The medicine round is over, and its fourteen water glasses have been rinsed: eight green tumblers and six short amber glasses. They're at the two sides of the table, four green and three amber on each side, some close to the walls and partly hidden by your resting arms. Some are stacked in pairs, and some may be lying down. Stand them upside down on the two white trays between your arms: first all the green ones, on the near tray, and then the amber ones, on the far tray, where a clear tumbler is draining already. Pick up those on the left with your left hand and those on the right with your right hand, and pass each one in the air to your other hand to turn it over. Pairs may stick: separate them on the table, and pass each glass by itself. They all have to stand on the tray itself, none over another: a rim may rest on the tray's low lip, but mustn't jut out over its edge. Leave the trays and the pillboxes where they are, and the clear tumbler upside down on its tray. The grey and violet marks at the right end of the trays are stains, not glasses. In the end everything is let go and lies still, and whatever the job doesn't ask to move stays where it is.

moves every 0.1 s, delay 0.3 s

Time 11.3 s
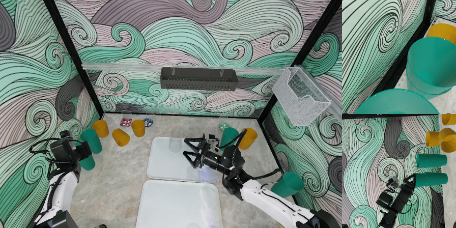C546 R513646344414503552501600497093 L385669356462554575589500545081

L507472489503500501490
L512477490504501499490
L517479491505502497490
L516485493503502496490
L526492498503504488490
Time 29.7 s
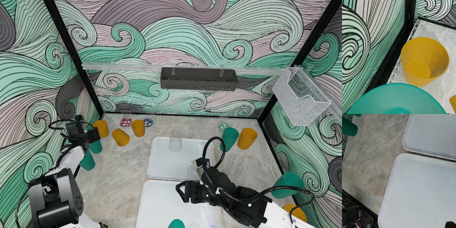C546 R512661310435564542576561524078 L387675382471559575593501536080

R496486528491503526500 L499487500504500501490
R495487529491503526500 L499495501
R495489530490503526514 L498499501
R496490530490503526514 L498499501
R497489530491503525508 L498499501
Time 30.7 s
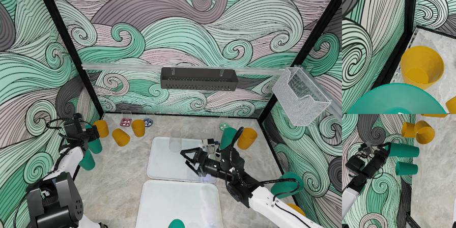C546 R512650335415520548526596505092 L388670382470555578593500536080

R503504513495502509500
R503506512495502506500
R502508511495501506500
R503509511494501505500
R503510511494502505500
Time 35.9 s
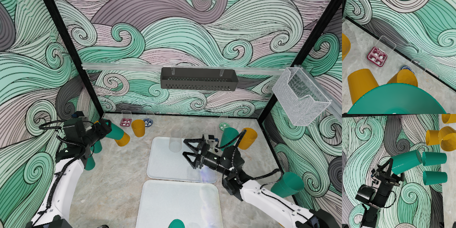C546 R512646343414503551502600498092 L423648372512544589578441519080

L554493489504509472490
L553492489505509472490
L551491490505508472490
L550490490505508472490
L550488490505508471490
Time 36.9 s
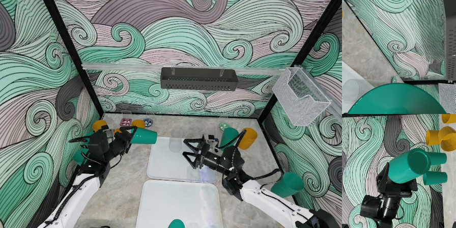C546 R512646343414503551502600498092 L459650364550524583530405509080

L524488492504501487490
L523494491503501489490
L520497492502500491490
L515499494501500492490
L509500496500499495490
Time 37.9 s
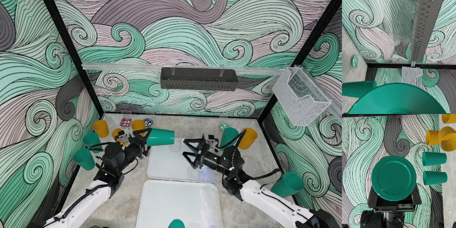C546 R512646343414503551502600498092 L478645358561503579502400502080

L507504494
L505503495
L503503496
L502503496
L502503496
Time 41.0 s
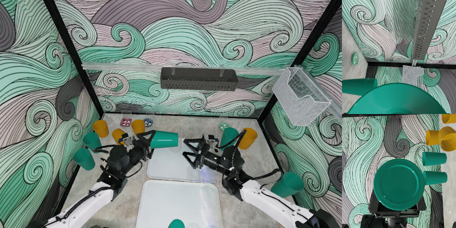C546 R512646343414503551502600498092 L481647356561503579501400503080

L526497484
L523500488499497499490
L516500492499496499490
L512500495499495500490
R500500500500500500460 L505500500500496500490
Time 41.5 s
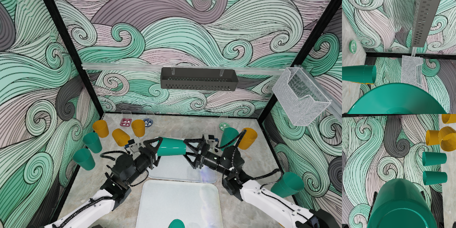C546 R512646343414503551502600498092 L491647347564502577501400502080

R500500500500500500460 L501500502500496500490
R500500500500500500460 L498500504500497500490
R500499500500500500460 L498500504500497500490
R500499500500500500460 L498500504
R500499500500500500460 L498500504
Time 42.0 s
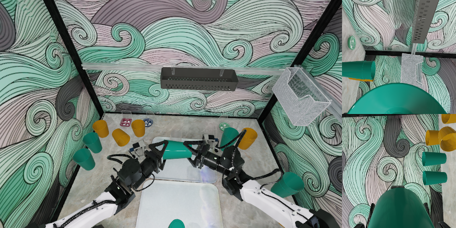C546 R512646343414503551502600498064 L495647344563502578500400503080

L497500504500497500514
L497500504500497500513
L496500504500497500512
L498502502
R510499498501500499490 L489503498
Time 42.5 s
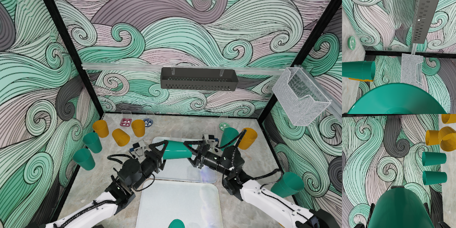C546 R512647343414503551502600498064 L495647344562502578500400502086

R521499495501499498490 L479504494
R523502489503497494490 L467505492497501505500
R519506482505495489490 L458507493495502508500
R508507478506493488490 L464514493492504511500
R505511475507491484490 L468525498487506517500
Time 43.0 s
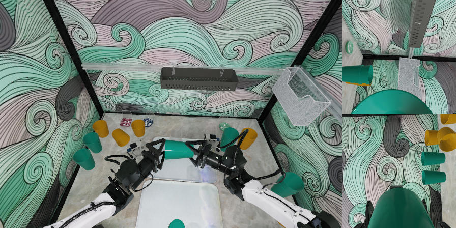C546 R516646344414504551503600498064 L491645344560499580498400501092

R505513474507490482490 L471530502483508521500
R505511479506492485490 L480524502485508519500
R505507478508491484490 L480520502486509519500
R505504477510490482490 L477525502484510521500
R504500480509492486490 L480524502485509518500
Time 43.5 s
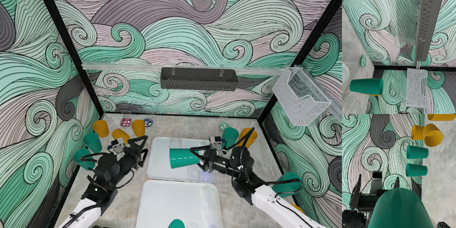C546 R520649337412515545519598505064 L472644348555510583509401505092

R504500478509491485490 L476522501485508519500
R505505475509490483490 L476522500484509520500
R504504479507491485490 L480519498486508516500
R505504477508491484490 L474520499486507517500
R504505474509490482490 L473522498484508518500
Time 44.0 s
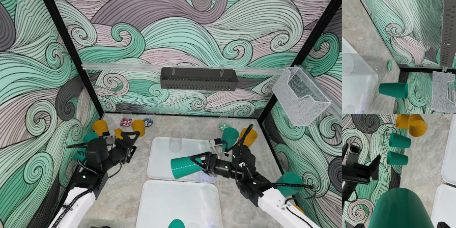C546 R521652330413529539537592515064 L461647353554531579530406516092

R503504478508492485490 L477519498486507515500
R504504477509491484490 L474517498486507516500
R506506476509491482490 L472519496485508518500
R505504480507493485490 L476516497487507514500
R506504478508492484490 L473517498486506516460
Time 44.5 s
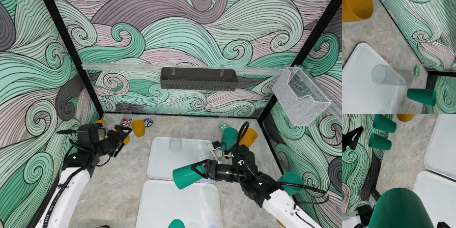C546 R523655323416543533552581527064 L449649358547550573550417525092

R508505477509492482490 L470519496484506518460
R507504480508493485490 L474516496486504515463
R508504478509492484490 L469516497485504516483
R509505478509492482490 L466519495483504517491
R507503481508493485490 L471515496485504514500
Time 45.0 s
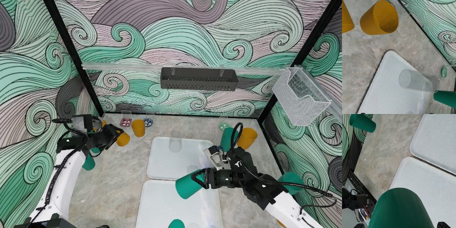C546 R524658315424558528565565540064 L437651364536567565568434530045

R508503480508493484490 L468517496484503516500
R511505479509493482490 L466518494483504517500
R509503482507494485490 L472515494485503514500
R510504482509494484490 L467517494484503515500
R512506482509494482490 L465519493482503517500
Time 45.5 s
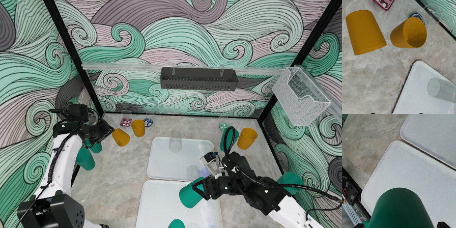C546 R525660309433569526571549551064 L426653368524578558580450534036

R509504484508494486490 L471515494485503513500
R509508486509494484490 L468519495483503515500
R509513487510494483490 L467523494482503516500
R508511489508495485490 L473520495484502513500
R506522493508496485490 L474525493484502513500
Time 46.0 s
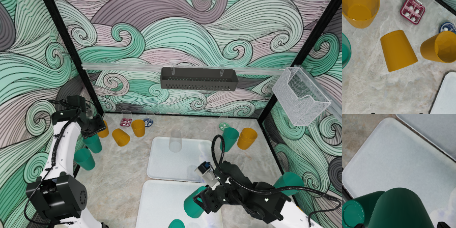C546 R526663301445579526572531562064 L414656374507586550588471537036

R504534498508496483490 L476527492484502513500
R502537497507496484490 L479524494486502511500
R501538501505497487490 L484523494488501508500
R500530506505499492490 L490520493489501506500
R498526506505500495490 L493516494491501504500
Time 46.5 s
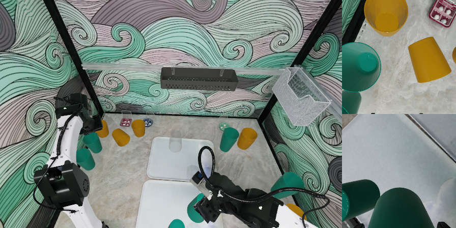C546 R526673296459587527569510572064 L404662378490591540593494537036

R497523504504499497490 L495516495492501503500
R497519503504499498490 L496515495493501502500
R498512503503500498490 L497512494494502501500
R498511502503500498490 L498511493494502500500
R499511501 L500512492493502500500
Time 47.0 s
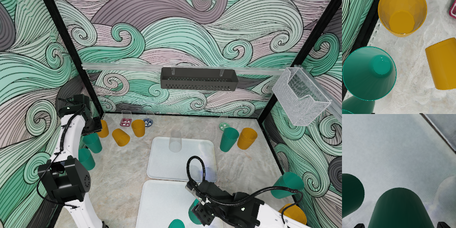C546 R526682298465589529568503573064 L400666378483592536593502538036

R501513500 L501512491493501499500
R502514499 L501513491493501499500
R502514499 L501513491493501499500
R502513499 L502513491493501499500
R502510499 L502513491493501498500
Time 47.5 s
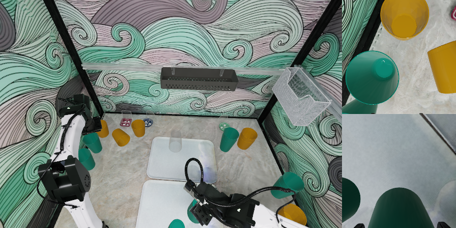C546 R525686299465588531568501573064 L400666379482591537593503537036

R501507499 L501513490493501498500
R501505499 L502513490492501498500
R502505498 L502513490492501498500
R503505498 L502513490493501498500
R503505498 L502513490493501498500
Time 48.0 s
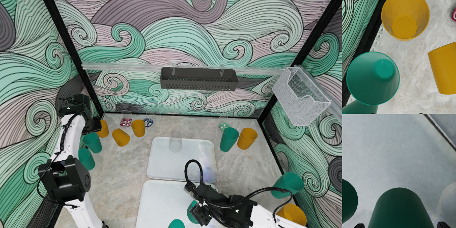C546 R525688299465588531568501573064 L399666379481591537593504538036

R503505498 L502512490493501498500
R503505498 L502512490493501498500
R503505498 L502512490493501498500
R503505498 L502512490493501498500
R503505499 L502512490493501498500
R503504499 L503512490493501498500
R502502500 L503511492494501498500
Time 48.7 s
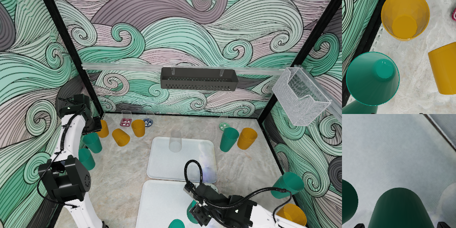C546 R525688299465588532568501573064 L399666379481591537593504538036

L503508494495501499500
L502505495497501499500
L502504495
L501503496
L502503496
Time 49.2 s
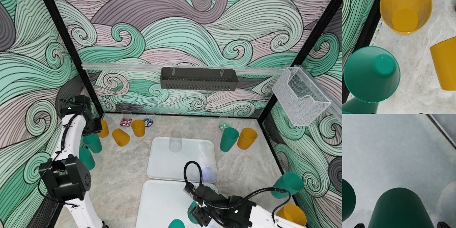C546 R526689298466589532568499573064 L400668378482593533593505537036

L502503496
L502503496
L501503496
L502503496
L502503496
L502503496
L502503496
R495502501 L499513501
R490503502 L496523506
R489506502 L492534513
R489506503 L489540520
R492505503 L489532519
R495505502 L489526517
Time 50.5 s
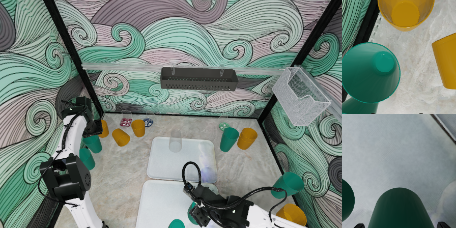C546 R525690298468589531568499573064 L400672378483594531593505536036

R498504500 L490522516504499500500
R500504499499500500516 L490521516504499500491
R501504499499500499516 L491524515503499500491
R501504498499499499514 L493517511502499500481
R500502499 L494509507502500500485
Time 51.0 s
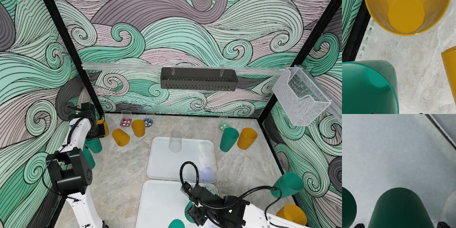C546 R523691300466588533568499573064 L398685382483594529593506535034

R501491498 L495502506503500500487
R501480498 L496500504503500500495
R501465499498500501500 L497499503
R499451500498501504500 L497499502
R501450500498501505500 L497498502
